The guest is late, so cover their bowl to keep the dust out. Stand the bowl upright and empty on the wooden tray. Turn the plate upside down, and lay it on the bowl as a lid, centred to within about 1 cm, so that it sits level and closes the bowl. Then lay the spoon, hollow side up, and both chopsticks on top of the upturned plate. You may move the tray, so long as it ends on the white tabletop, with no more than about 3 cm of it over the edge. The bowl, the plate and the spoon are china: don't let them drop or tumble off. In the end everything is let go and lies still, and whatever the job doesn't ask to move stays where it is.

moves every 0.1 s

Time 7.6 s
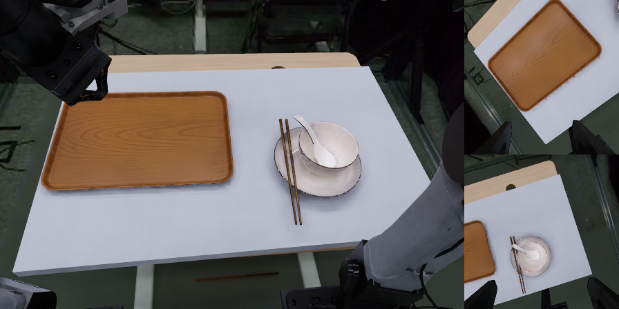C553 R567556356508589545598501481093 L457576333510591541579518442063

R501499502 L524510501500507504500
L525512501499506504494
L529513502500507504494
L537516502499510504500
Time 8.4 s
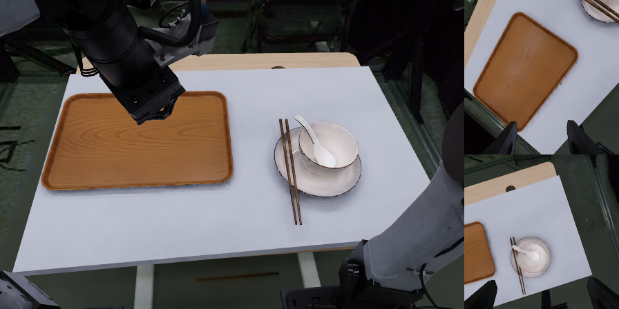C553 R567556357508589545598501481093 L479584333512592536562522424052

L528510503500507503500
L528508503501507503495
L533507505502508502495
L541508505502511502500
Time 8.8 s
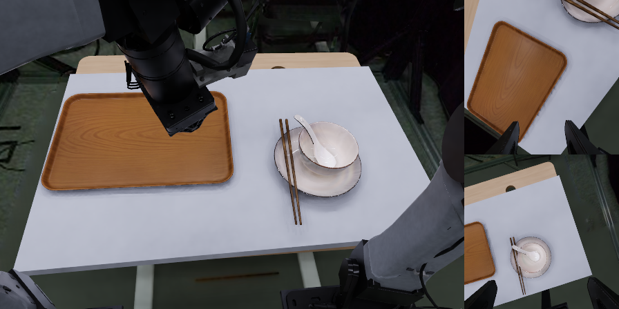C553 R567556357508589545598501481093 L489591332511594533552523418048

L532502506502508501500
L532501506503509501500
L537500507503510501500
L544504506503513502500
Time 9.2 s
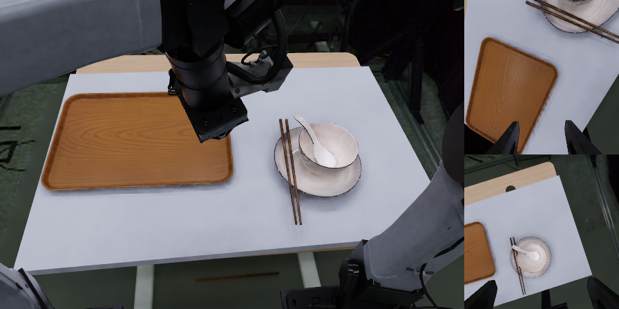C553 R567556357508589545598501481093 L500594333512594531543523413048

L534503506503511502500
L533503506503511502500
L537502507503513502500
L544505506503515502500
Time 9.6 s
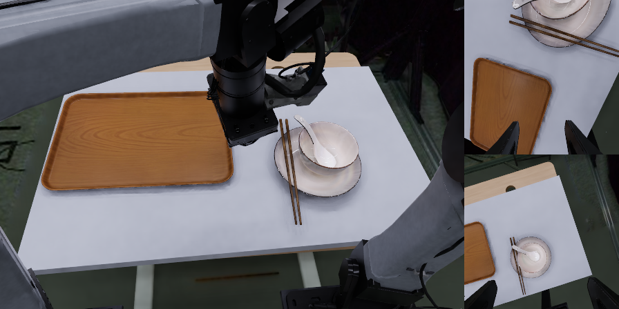C553 R567556357508589545598501481093 L511598333512595529531524408048

L534505505502512502500
L534505505502513502500
L538504506502514502500
L543507504502516503500
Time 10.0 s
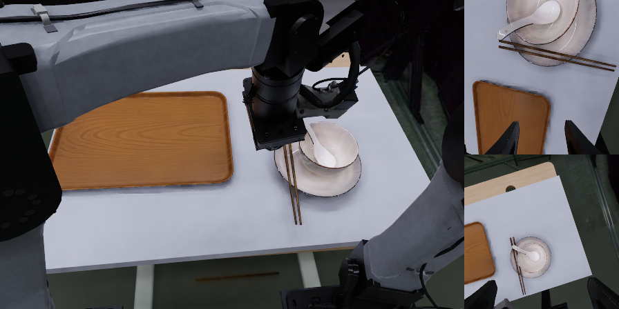C553 R567556357508589545598501481093 L522602334512595527518525405048

L543512502501518504500
L543513502501520505500
L536509503501518504500
L533508502501518504500
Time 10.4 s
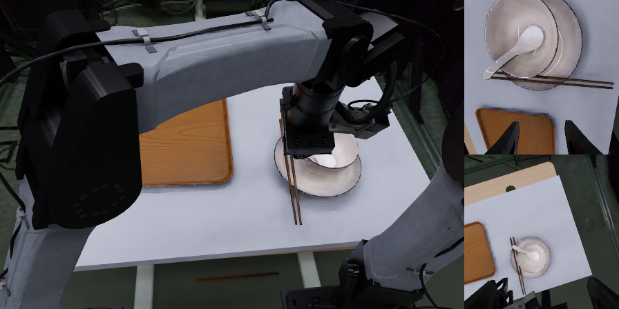C553 R567556357508589545598501481093 L534608335510596524499525403048

L529507502500518503500
L527506502500517502500
L520505501500514502500
L518504499500513502500
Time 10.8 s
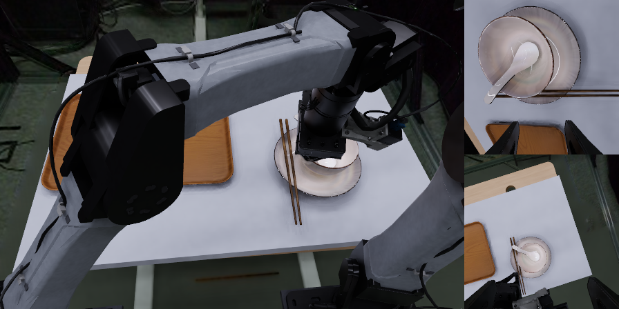C553 R567556357508589545598501481093 L540611336509597523485524404048

L517503499500513502500
L517504499500513501500
L515505499499513501500
L513504498499511501500
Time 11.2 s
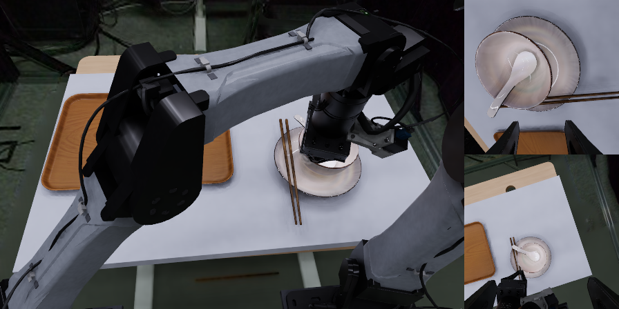C553 R567556357508589545598501481093 L543613336508597522474523406048

L513504498499512501500
L513504498499513502500
L512505498499513502500
L510504498499510500500
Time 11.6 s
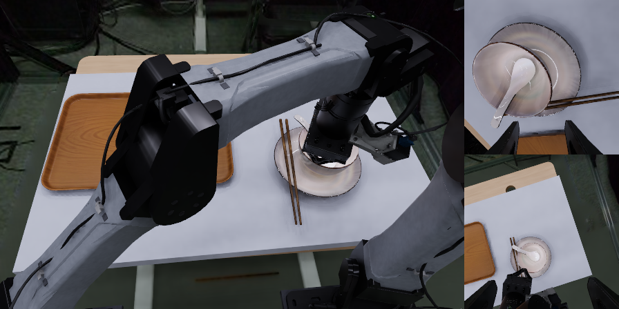C553 R567556357508589545598501481093 L545615337507598521465522409048

L508501497499507499500
L507499497499504499500
L507499497499503498500
L507499497499502498500
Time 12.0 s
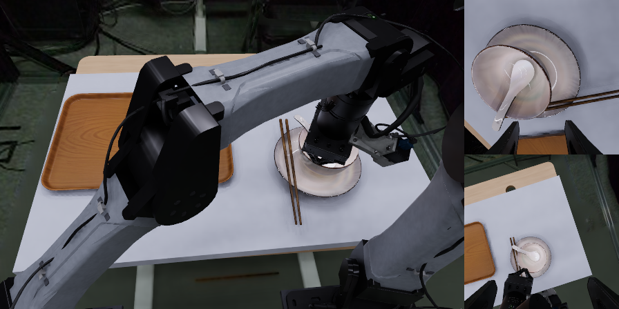C553 R567556357508589545598501481093 L546615337507598520462521410048

L506500497
L506500498
L504500498
L502500499
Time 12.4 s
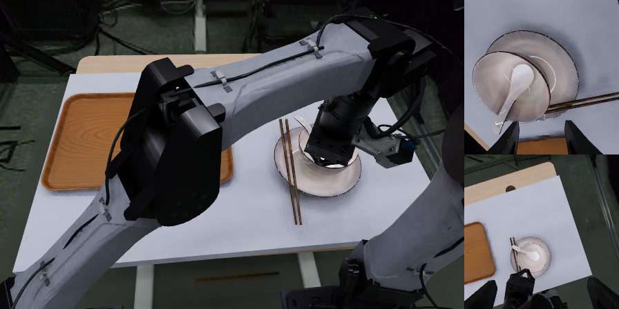C553 R567556357508589545598501481093 L547615336509598519461521411048

hold
hold
hold
L502507499
L503514496
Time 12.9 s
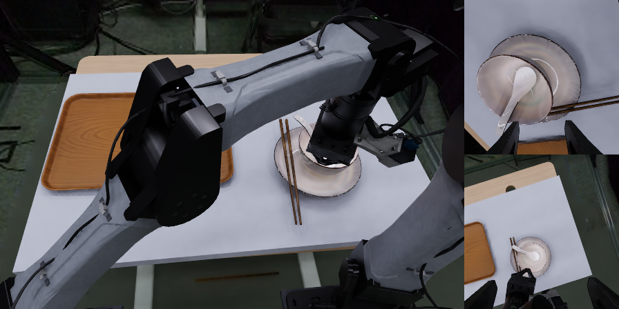C553 R567556357508589545598501481093 L549615337511597520461523411048

L500523494
L496524492498500503500
L496517494
L495509496
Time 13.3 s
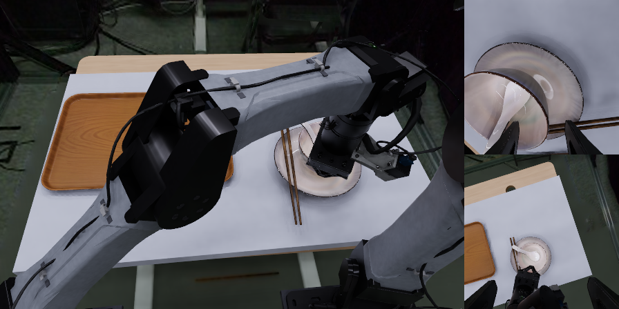C553 R567556357508589545598501481093 L550623335510598519459522411048

L495507497
L495506498
L495507498
L494508498
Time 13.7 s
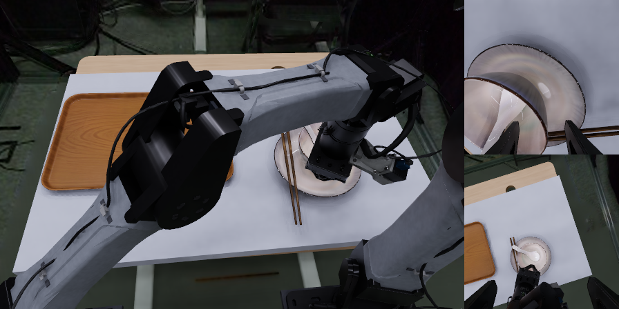C553 R567556357508589545598501481093 L550626335510598519459522411048

L495505498
L495506498
L495508498
L493508498
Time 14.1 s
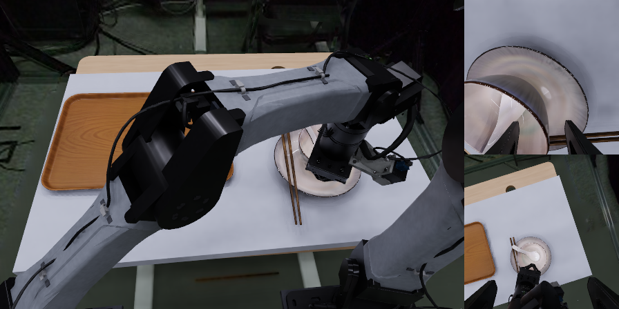C553 R567556357508589545598501481093 L551627336511597520460523411048

L493506498
L493505497
L493504498
L493504498
L493504498
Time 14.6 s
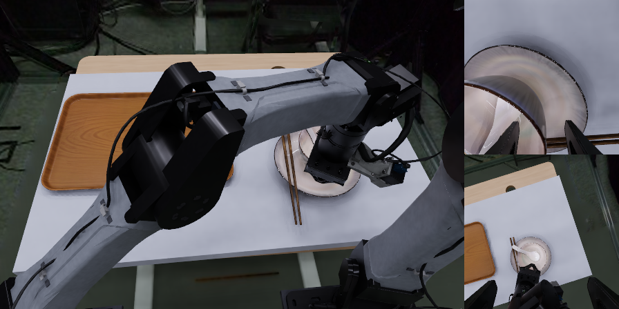C553 R567556357508589545598501481093 L550628336510598519459522411048

L495501499
L497498500
L499497500
L499496500
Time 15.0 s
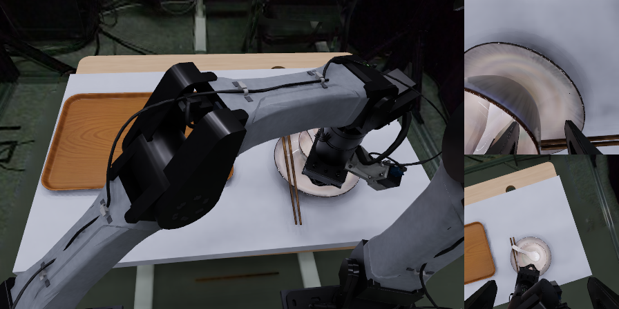C553 R567556357508589545598501481093 L549630335509598518459520411048

L500495500
L500495500
L500495500
L500495501
L500495501
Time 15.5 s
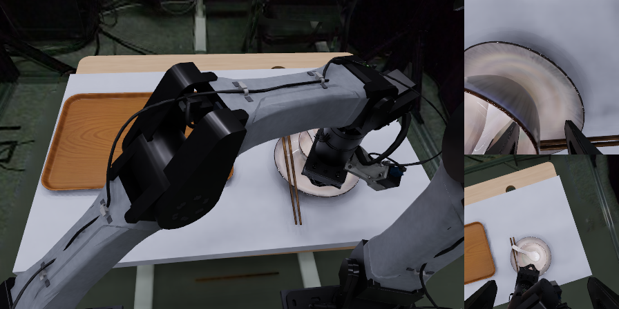C553 R567556357508589545598501481093 L549630335509598518459520411048

L501495500
L501493501
L501490502
L501491502501500500491
L504491502502500499491
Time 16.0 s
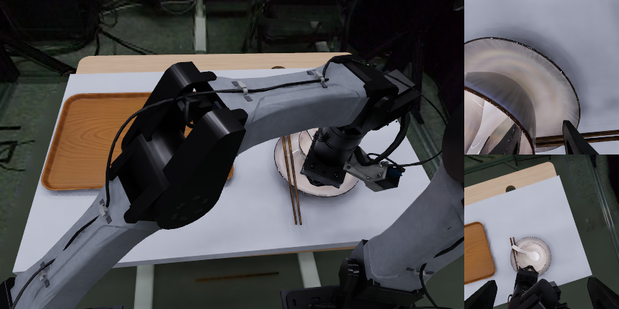C553 R567556357508589545598501481093 L548630334507598517459519411042

L506491504502500498482
L505492505502500498482
L505492505502500498482
L505493504502500498484
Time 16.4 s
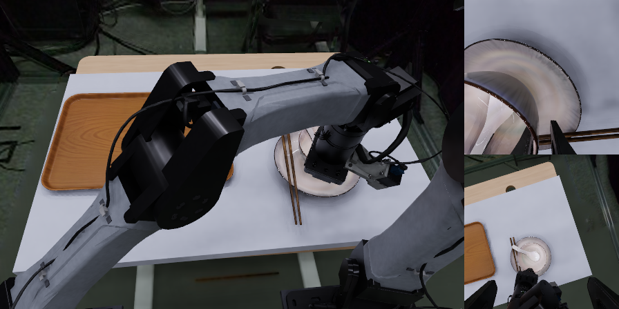C553 R567556357508589545598501481093 L549628335508598518460520411015

L504496503502500499487
L501499502501500500490
L500500502500500500495
hold
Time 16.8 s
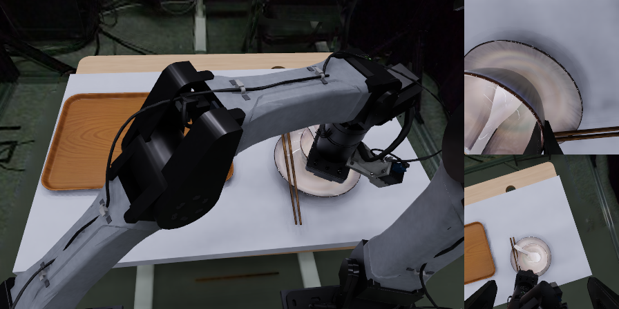C553 R567556357508589545598501481093 L549627335508598518460520411004

L502500501
L502500501
L502496501
L500492501
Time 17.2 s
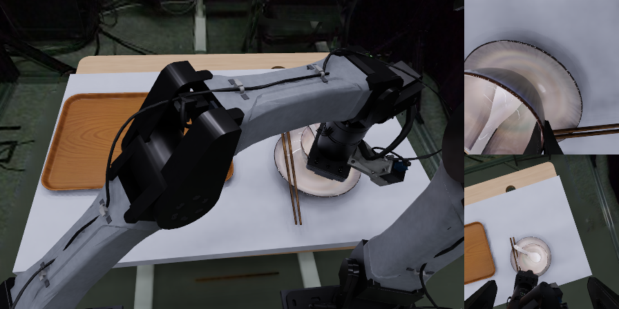C553 R567556357508589545598501481093 L549626335509598519460521411004

L501481501
L501476500
L500472498501498499497
L498475497500496500497
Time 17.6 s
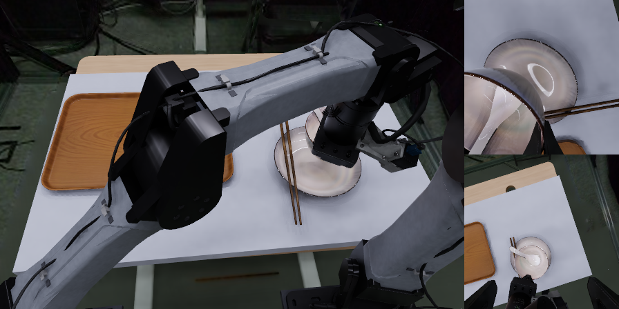C553 R567556357508589545598501481093 L548615334509598519461521411004

L488482491499489501497
L485486488500484499497
L471491487500479500497
L460484488501476499497
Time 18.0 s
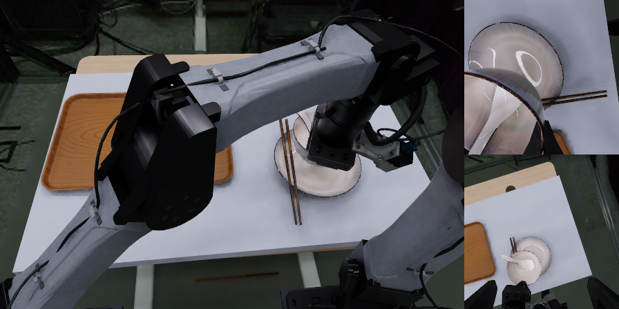C553 R567556357508589545598501481093 L542614330504599516473517405004

L467479494503481498497
L465482500504482498497
L460491505503481499497
L453498506502481501497
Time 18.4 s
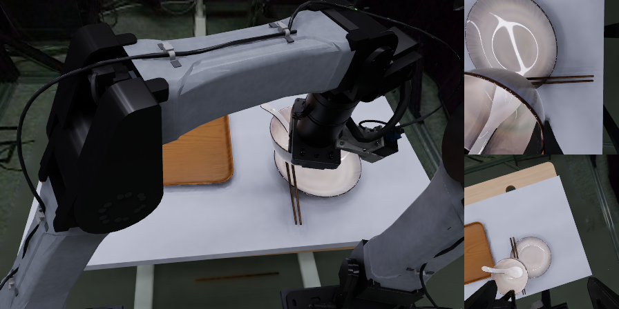C553 R567556357508589545598501481093 L533610328504598518490518402004

R497506496497499500491 L450499511502480501497
R494512492495497500491 L451498512502481501497
R492517489492497500495 L451498512502482501497
R487525482491496500486 L451500513503483501497
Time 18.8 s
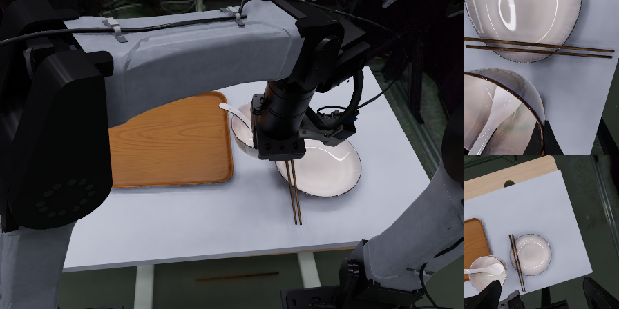C553 R566560356507591541598500482080 L519611332500598518509518402004

R482529477491495500491 L451503514503483501497
R481530474491496500494 L451504514502483502497
R482530473493497500489 L451505516502483502497
R482531473494498500491 L452507517502483502497
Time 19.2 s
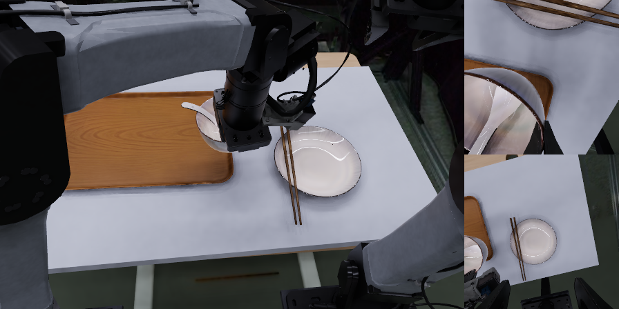C553 R559570349504595532599500488065 L506612337498598518525518405004

R483533472494499499500 L453507517502484502497
R488522479495500499500 L465505510502489502497
R489523480495500499491 L468506511502489502497
R488528479496500499491 L467507513502487502497
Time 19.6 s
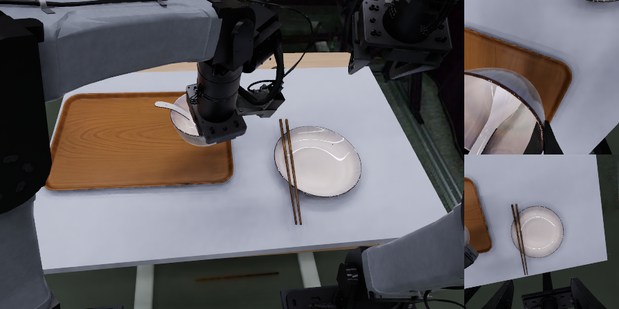C553 R554579344502596527600500491057 L496614343495598518538518409004

R484535474494500499495 L461509517501484502497
R490524479496501499500 L468507511501487502497
R490524480496501499494 L473510512501487502497
R489528479496501499494 L475513513500487503497
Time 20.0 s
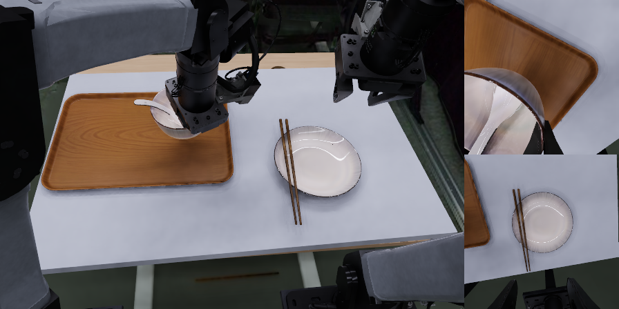C553 R550586339502597523600500493052 L489616348494598518549519415004

R485535474494500499500 L473516517499484503497
R491525480496501499500 L477516513499487503497
R491526480496501499500 L484519514499488503497
R490529480496501499500 L490518516500488503497
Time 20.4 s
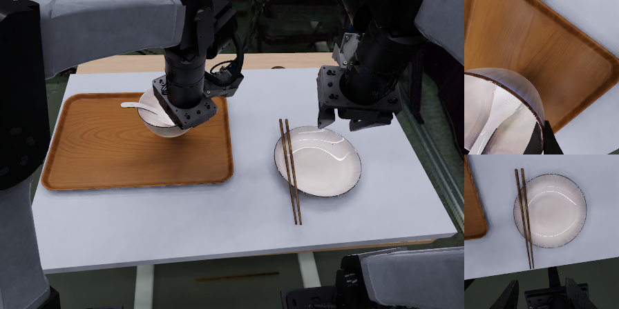C553 R545597333500598518600500495049 L483619352491598516560518422004

R487536475494500499500 L489520519500487503497
R492526481495501499500 L489516516500489503497
R493526481494501499500 L491515512500491503497
R492527483495500499500 L493514509501494503497
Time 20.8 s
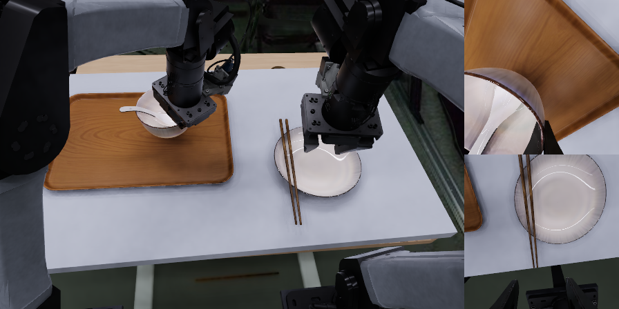C553 R541606329500599513600500497049 L482623356490598514567517428004

R491530480494499499500 L494515508501495503497
R492527482494500500500 L493515506500495503497
R495519485495501500500 L491514504500496504497
R496517487495500500500 L491513504500496504497
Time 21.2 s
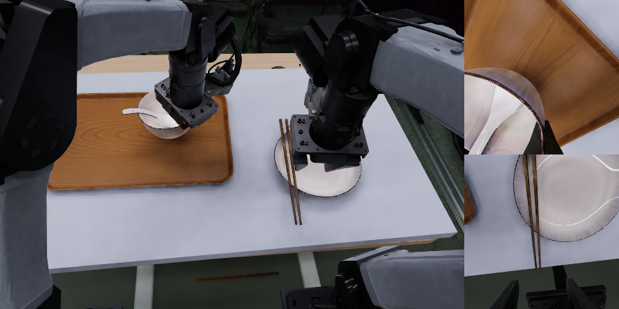C553 R539612325501600509600499499049 L483625358490598515569517430004

R496517488495500500500 L491512503500497504497
R496517488495499500500 L491512502499498504497
R497517488494500500500 L491512501499498504497
R497515489494500500500 L490513501499498504497
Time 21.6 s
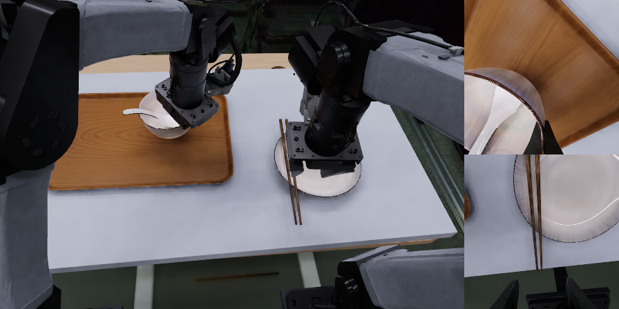C553 R538616324501600507600499500049 L483625358490598515569518430004

R497515489494500500500 L490513501499498504497
R497515488495499500500 L490513500499498504497
R497514488495499500500 L490514499498498504497
R498511489495500500500 L490514499498498504497
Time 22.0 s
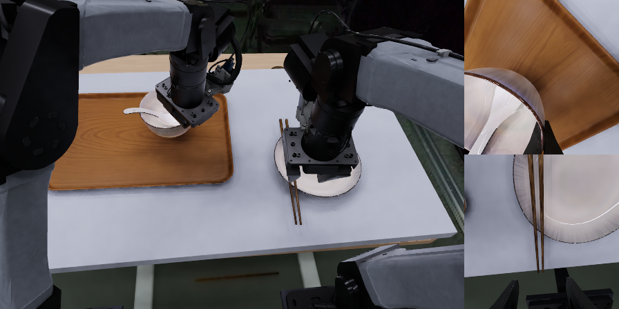C553 R537618324501600505600499501049 L483625359491598516570518430004

R499509491496500500500 L489514498498498505497
R499508491497500500500 L490513498498498504497
R500507491497500500500 L490513498498498504497
R500507491497500500500 L490512497498499504497
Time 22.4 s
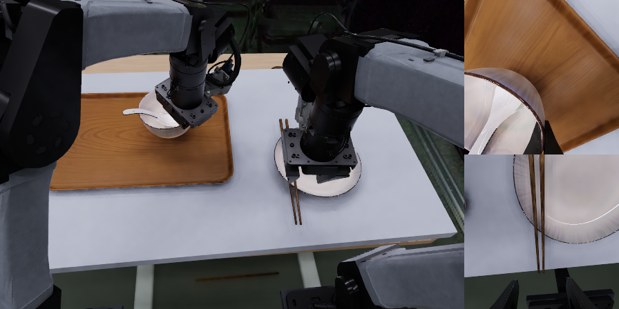C553 R537619323501600504600499501049 L482627359490598516570518431004

R500507491497500500500 L492509496498499504497
R499505493 L495505497
R499502496 L498502499
hold
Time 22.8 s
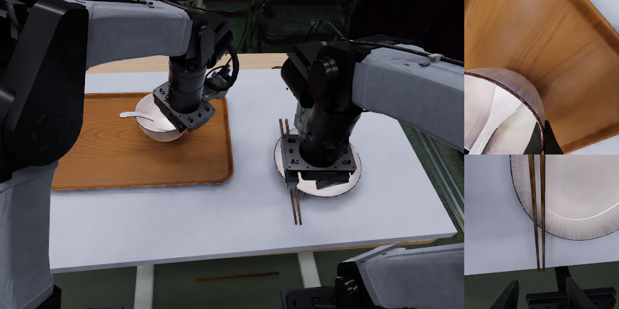C553 R537620321501600501600499501049 L481628359487598515570520431004

hold
hold
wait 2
R500507499
R499515498
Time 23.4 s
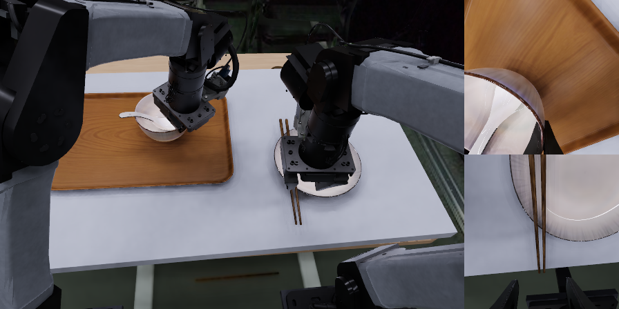C553 R536622321501600502600499501049 L480628359487598515570520431004

R499524497 L500500499500500500533
R500528496 L500500499500500500533
R501528496 L501500499500500499520
R501526496497500499500 L502500498
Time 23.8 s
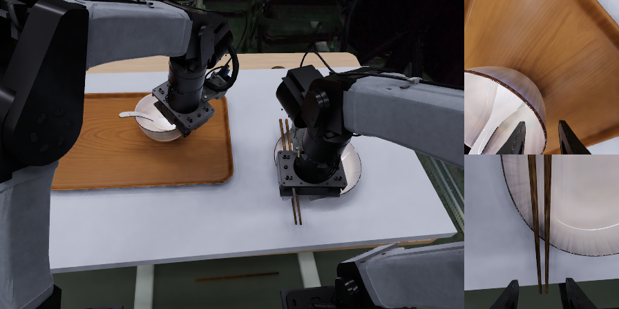C553 R536630321500600503600500501049 L480628359485598515570521432035

R501520497 L502500498
R501515498 L503500499
R501509498 L504492499
R501505498 L504485499
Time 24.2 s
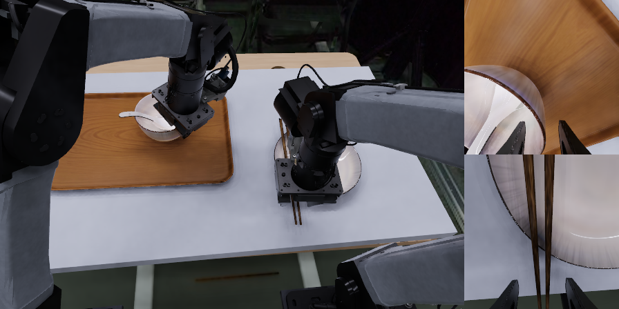C553 R536634321500600503600500501049 L480629358485598515570521431035

R501503499 L503473501498504498505
R500502500 L504460506499508496505
R501503499 L502456520499514493510
R501502500 L497461525498518492508
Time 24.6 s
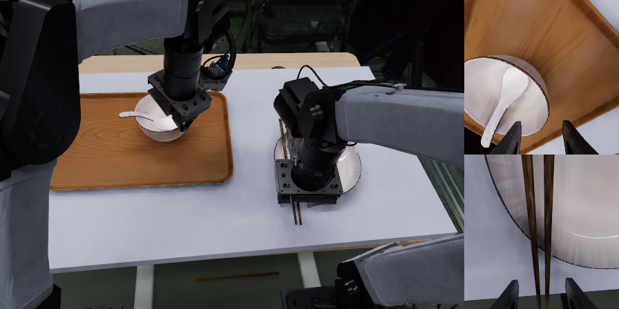C553 R536635320500600502600500501049 L478619359487599510566516427045

R500502500 L496473523498516494500
L497491520496518495505
L499504516494518496505
L498507516493518496500
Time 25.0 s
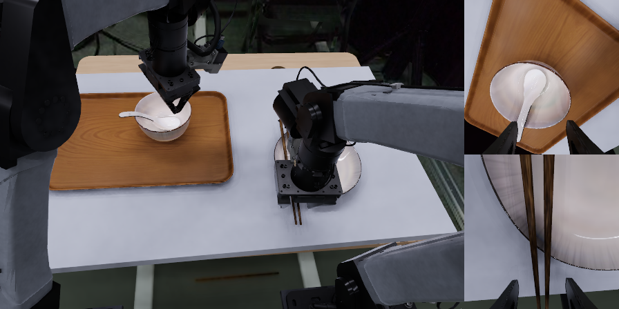C553 R536635320501600501600499501049 L475615364491599508557511418051

L497504515495516496500
L500504513497514496500
L502504509497512497500
L503506508497511497500
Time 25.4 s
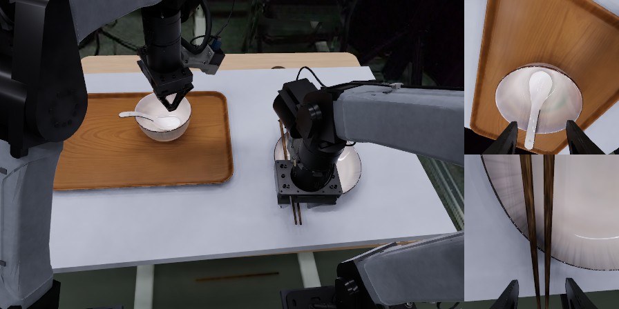C553 R536635320501600501600499501049 L474617367494600505548507412051

L502507508497510497500
L501507508497509497500
L501505507498507497500
L503502506499506497500
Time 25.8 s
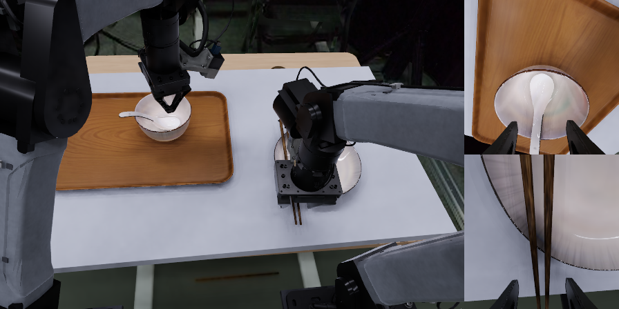C553 R536635320501600501600499501049 L473619368494600502543505410051

L504500505500504497500
L504500505500503498500
L503500504499503498500
L503500504499503498500
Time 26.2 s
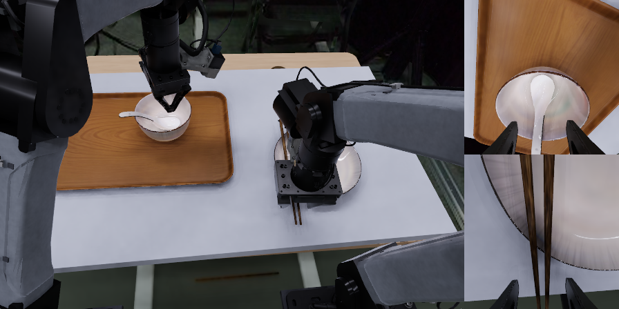C553 R536635320501600501600499501049 L473619369495600502541504409051

L503500503
L502501502
L501500501
hold
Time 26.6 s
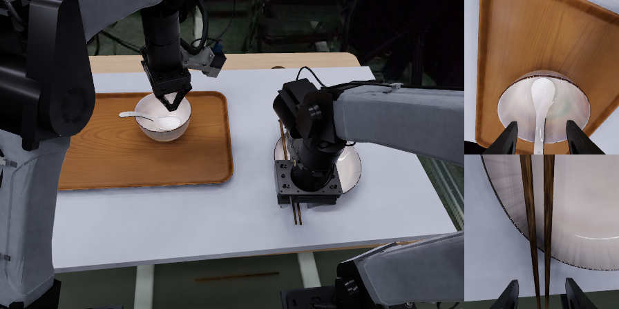C553 R536635320501600501600499501049 L474619370497600502539503408051

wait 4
L499505500499501499500
R500501500 L499509499498502499500
R500501500500500500492 L498516498496504498500
R500501500500500500492 L499522497495505498500
